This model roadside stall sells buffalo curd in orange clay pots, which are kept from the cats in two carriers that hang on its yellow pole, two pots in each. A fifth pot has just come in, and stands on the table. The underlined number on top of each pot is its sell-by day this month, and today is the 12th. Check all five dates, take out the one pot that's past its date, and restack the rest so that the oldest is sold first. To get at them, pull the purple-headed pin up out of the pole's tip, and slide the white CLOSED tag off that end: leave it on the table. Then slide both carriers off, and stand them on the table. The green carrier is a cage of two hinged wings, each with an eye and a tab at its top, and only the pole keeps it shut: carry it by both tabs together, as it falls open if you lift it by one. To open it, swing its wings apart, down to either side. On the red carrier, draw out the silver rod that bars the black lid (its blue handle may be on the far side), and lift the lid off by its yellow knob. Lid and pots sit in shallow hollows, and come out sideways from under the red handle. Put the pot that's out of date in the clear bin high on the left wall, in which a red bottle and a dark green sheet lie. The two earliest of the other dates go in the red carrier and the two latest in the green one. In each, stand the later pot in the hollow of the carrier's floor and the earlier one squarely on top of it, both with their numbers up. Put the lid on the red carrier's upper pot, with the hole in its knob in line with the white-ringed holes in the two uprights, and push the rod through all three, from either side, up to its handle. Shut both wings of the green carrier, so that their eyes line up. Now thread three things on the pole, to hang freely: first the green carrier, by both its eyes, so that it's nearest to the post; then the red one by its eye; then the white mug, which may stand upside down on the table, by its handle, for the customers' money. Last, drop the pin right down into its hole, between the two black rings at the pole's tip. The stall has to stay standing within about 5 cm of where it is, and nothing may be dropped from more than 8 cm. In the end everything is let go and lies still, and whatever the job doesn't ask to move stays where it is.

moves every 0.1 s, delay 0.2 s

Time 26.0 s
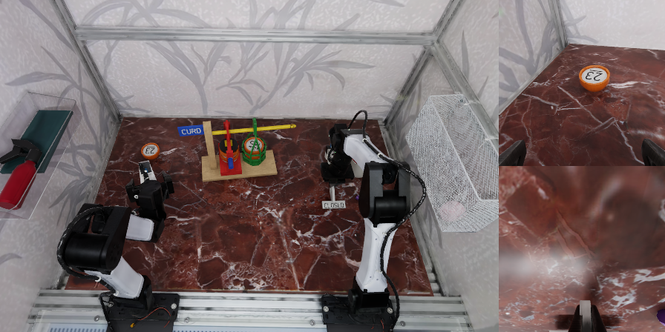C555 R573733384500600495600500503008 L414715383463530588593511536096

R501509479490500500492
R501509479490500500492
R501508480491500500492
R501505484493500500492
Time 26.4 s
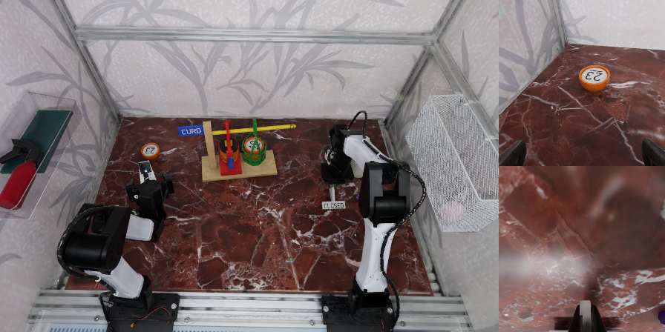C555 R573734383500600494600500503008 L414715383463530588593511536096

R500502490495500500492
R500500496
hold
R499499502
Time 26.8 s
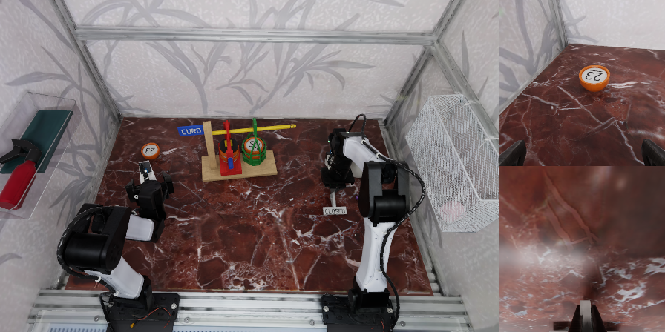C555 R574735379500599487600500503008 L414715383463530588593511536096

R499499503
R499499503
R499499503
R500498503
R499498503
R500499503
R500499502
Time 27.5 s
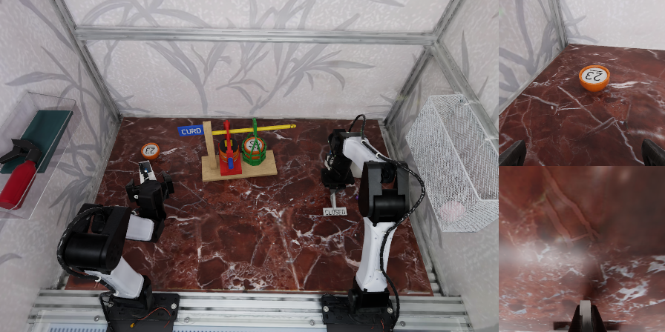C555 R574735379500599486600500503008 L414715383463530588593511536096

hold
hold
R500499501501500500526
R500500501501500500526
R500500500501500500520
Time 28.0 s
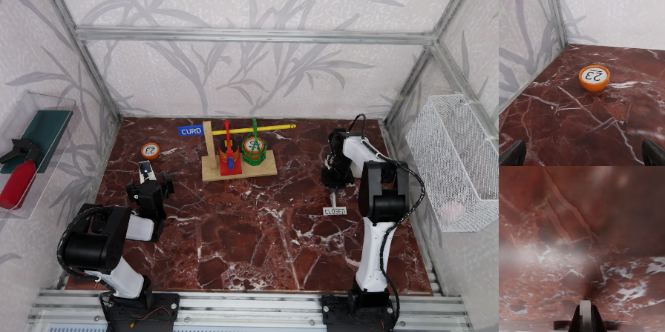C555 R574735379500599487600500503012 L414715383463530588593511536096

hold
hold
hold
R500490499
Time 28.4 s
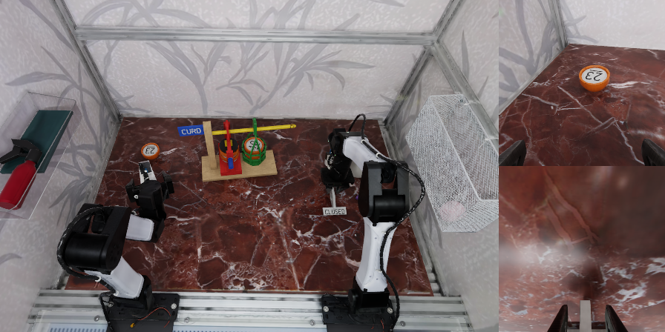C555 R574735379500599487600500503032 L414715383463530588593511536096

R500480498
R500468498
R500457500
R494452501504500500507
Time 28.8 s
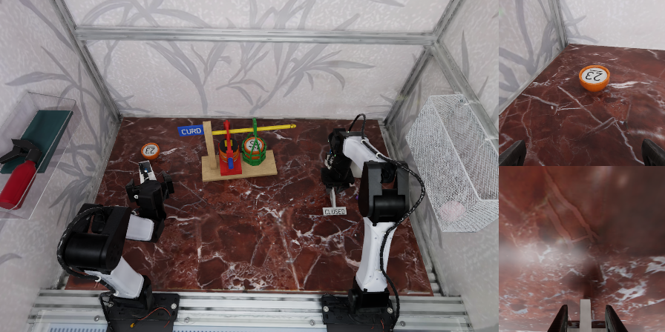C555 R574734379500599486600500503032 L414715383463530588593511536096

R488451500507500501507
R477453500512500501500
R467455503516499502500
R456455506521499503500
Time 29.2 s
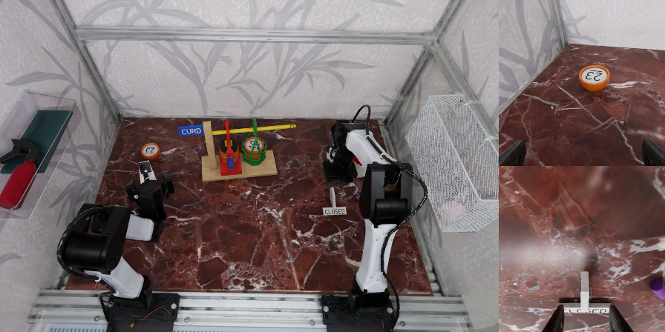C555 R572723380500600491600500503039 L414715383463530588593511536096

R451456508524500503500
R450456512527501504500
R450456516529502504500
R454458519530503504500
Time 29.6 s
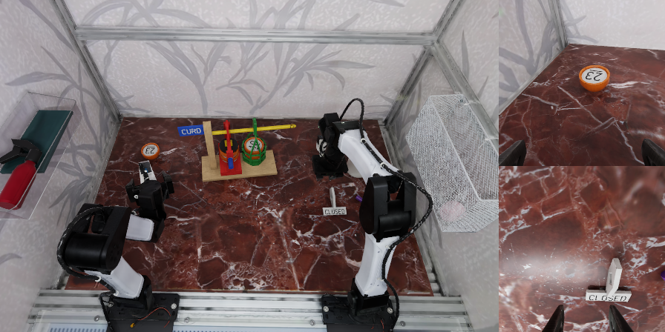C555 R557711381498600510600502508039 L414715383463530588593511536096

R457460522530504504500
R460461524531504504500
R461460526532504504500
R461459527533504504500
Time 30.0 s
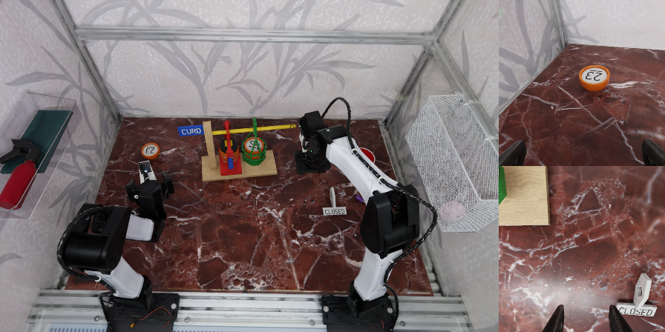C555 R542702384494594533599502511039 L414715383463530588593511536096

R461455527534504505500
R461453528535504506500
R461451527536504507500
R461448527536504507500
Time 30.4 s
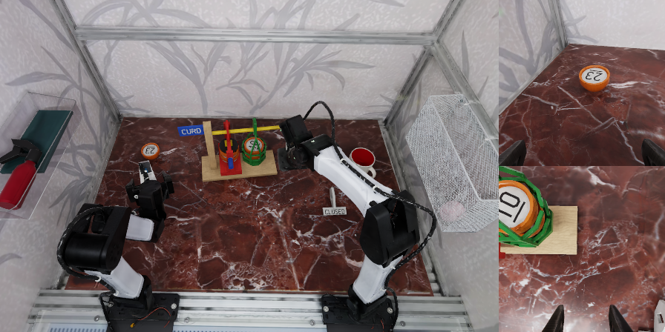C555 R529697389492583555599500514039 L414715383463530588593511536096

R461446526536504508500
R461443526536504509500
R461445525536504508500
R466451523533504507500
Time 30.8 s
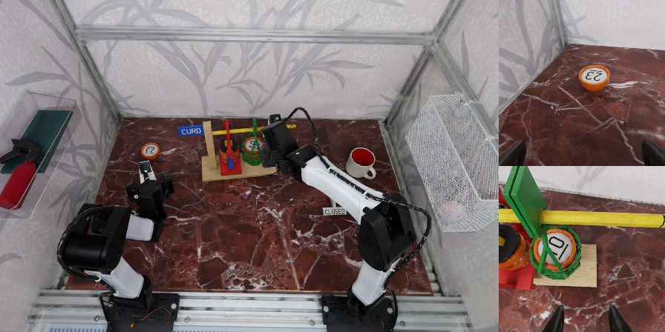C555 R515688395489564576599499516039 L414715383463530588593511536096

R469459521529504506500
R482473516520504504500
R491481512514504503500
R498484508509504503500
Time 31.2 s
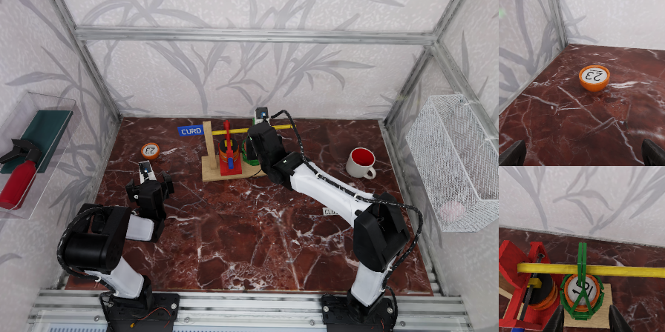C555 R505678400486543589599499516039 L414715383463530588593511536096

R499486506507503503500
R499489504506503503500
R499490504506503503500
R498492503505502502500
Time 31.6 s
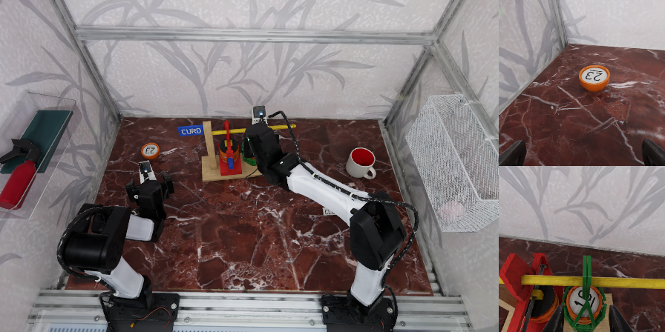C555 R505676401487540591599499515039 L414715383463530588593511536096

R498496501503501501500
hold
R499503499
R500503500
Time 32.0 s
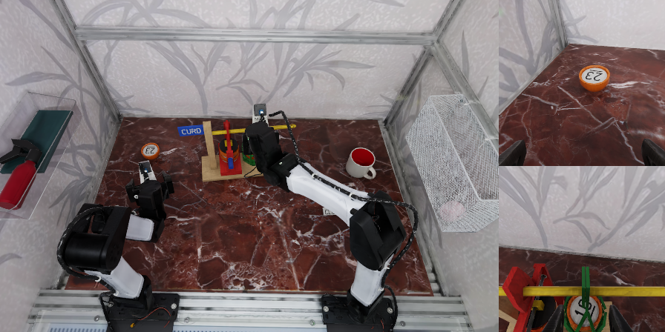C555 R505673402488535593599500513039 L414715383463530588593511536096

R500503500
hold
hold
hold
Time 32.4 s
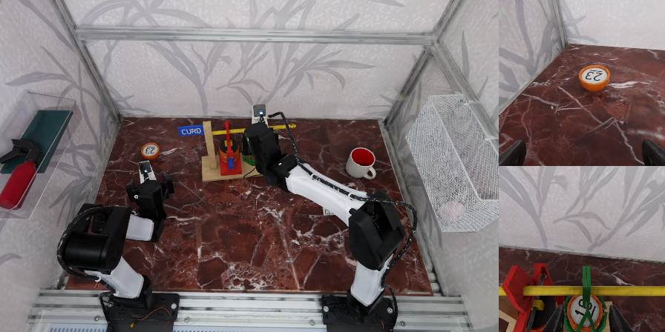C555 R504674402488535593599500513039 L414715383463530588593511536096

R499504510
R497508519
R497507519
R496501521
R499492521502499504500
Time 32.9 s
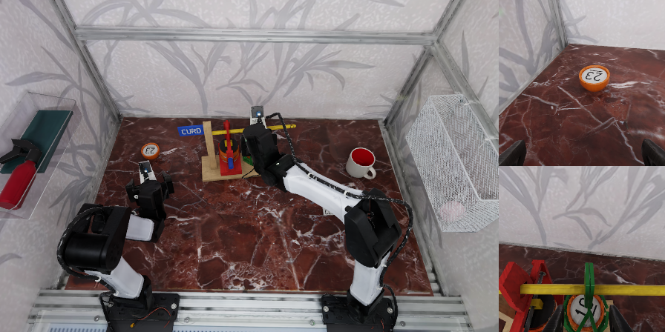C555 R503680404489538592599497513039 L414715383463530588593511536096

R498486522504499505500
R498488520503499504500
R497490515503498503500
R497492512502498503500
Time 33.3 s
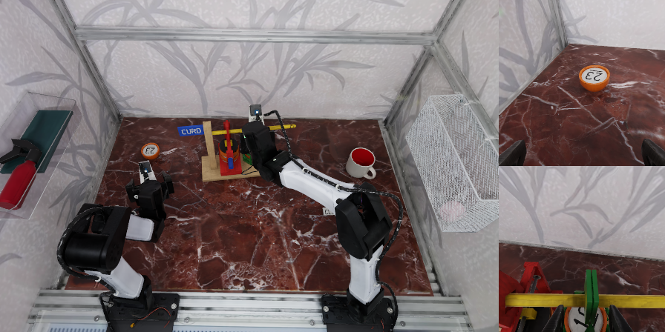C555 R503681409489538592599498513039 L414715383463530588593511536096

R498493511502499503500
R499493512503499503500
R499494512503499503500
R499493511503499503500
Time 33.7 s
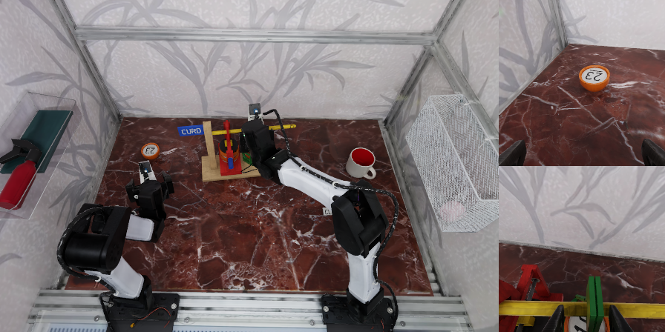C555 R502683411488538592599498514039 L414715383463530588593511536096

R500491509503499503500
R500491508502500503500
R501491507502500503500
R501492507501500503500
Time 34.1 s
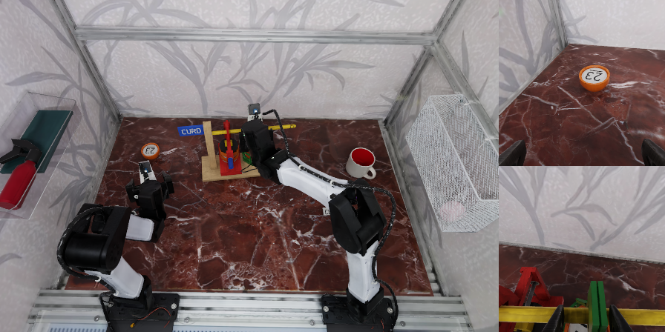C555 R502684412488537592599498514039 L414715383463530588593511536096

R501492506
R501491506
R501492505
R500494503
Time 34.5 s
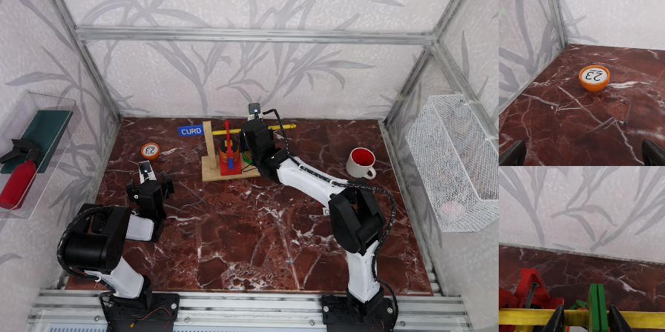C555 R502683413487536592599499514039 L414715383463530588593511536096

R499497501
hold
hold
hold
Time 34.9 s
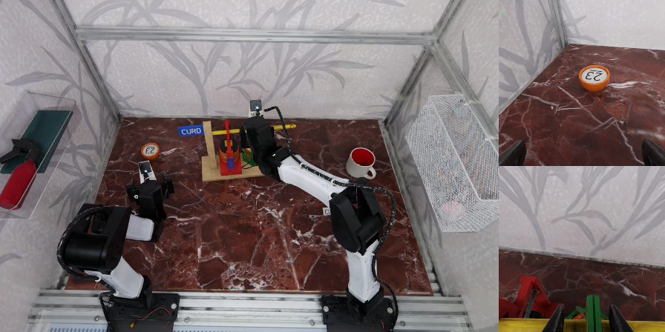C555 R502681414487535593599500514039 L414715383463530588593511536096

hold
hold
hold
hold
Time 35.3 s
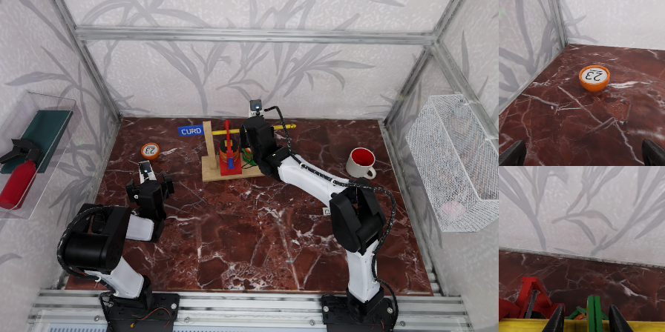C555 R502681414486535593599501514039 L414715383463530588593511536096

hold
hold
hold
R500500500501500500460
R500500500501500500460
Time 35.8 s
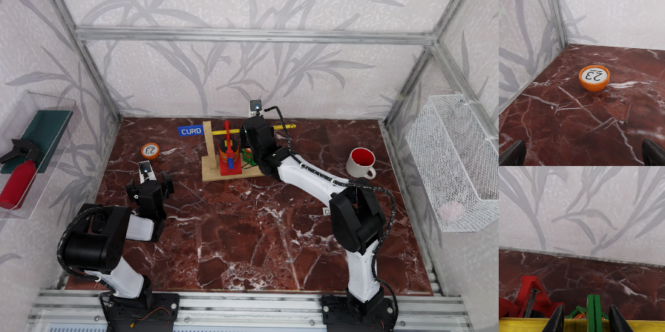C555 R502682414487536592599500514039 L414715383463530588593511536096

R500500500500500500482
R498501499500499500492
R498500499500499499492
R499500499500499499492
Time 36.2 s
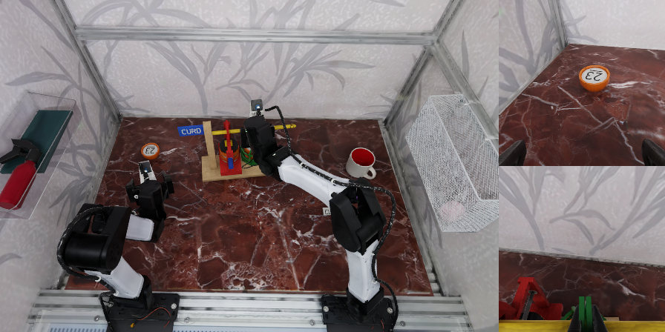C555 R503682414488536593599500513008 L414715383463530588593511536096

R505498500
R511496501
R519496502
R528496503
R542497505
R555497507501503498491
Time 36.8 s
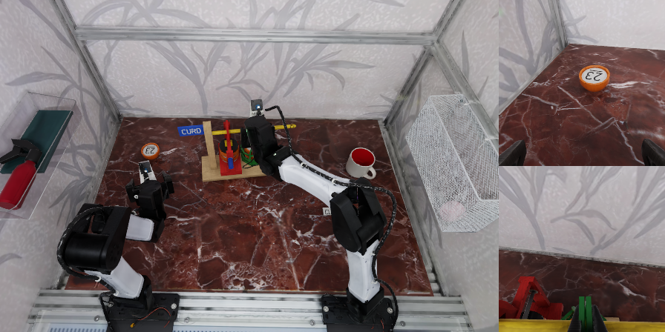C555 R503682414484536592599502517009 L414715383463530588593511536096

R554497507500505497491
R560498508500507495491
R561498508500507495491
R553497507501507496491
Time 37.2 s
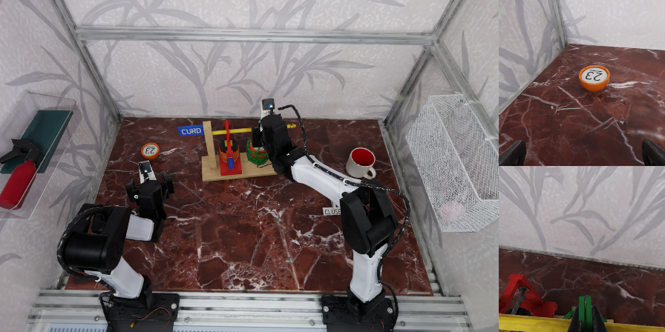C555 R511681415480535591598504520009 L414715383463530588593511536096

R557498508501508496491
R557498508501507496491
R556497508501507497491
R555498507501508496491
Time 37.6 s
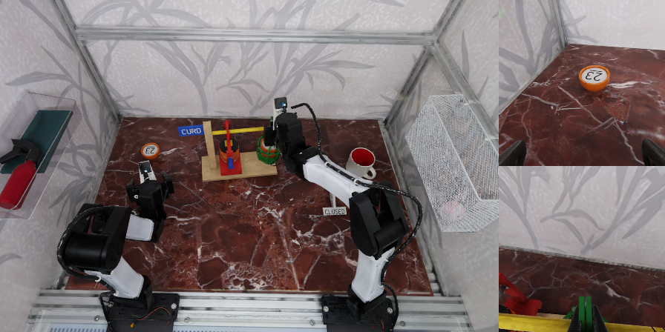C555 R520681416478535591598504522009 L414715383463530588593511536096

R552498507501509496491
R549498506501508496491
R549498506501508496491
R551497506501509496491
